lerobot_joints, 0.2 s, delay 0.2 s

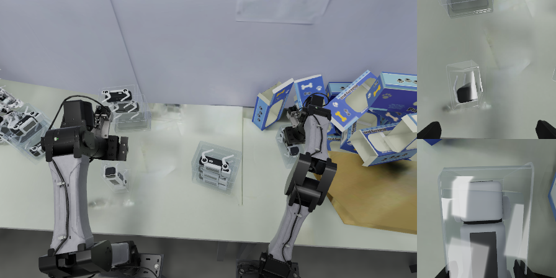R joints -16 126 115 -65 -5 -27, 473 -346 96, 25 4 -97, 20 -98 1, 54. L joints 12 78 100 -84 5 10, 278 278 301, 46 2 -89, 2 -100 -1, 91. Camera -102 -45 960, 55 4 -84, 6 -100 -1
{"right_j1.pos": -15.7, "right_j2.pos": 126.4, "right_j3.pos": 115.3, "right_j4.pos": -64.9, "right_j5.pos": -5.2, "right_j6.pos": -27.0, "right_grip.pos": 58, "left_j1.pos": 12.3, "left_j2.pos": 77.5, "left_j3.pos": 99.8, "left_j4.pos": -84.3, "left_j5.pos": 5.4, "left_j6.pos": 10.4, "left_grip.pos": 99}

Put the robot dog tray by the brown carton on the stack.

{"right_j1.pos": -11.8, "right_j2.pos": 115.2, "right_j3.pos": 104.4, "right_j4.pos": -56.5, "right_j5.pos": 1.4, "right_j6.pos": -28.7, "right_grip.pos": 14, "left_j1.pos": 12.3, "left_j2.pos": 77.5, "left_j3.pos": 99.8, "left_j4.pos": -84.3, "left_j5.pos": 5.4, "left_j6.pos": 10.4, "left_grip.pos": 100}
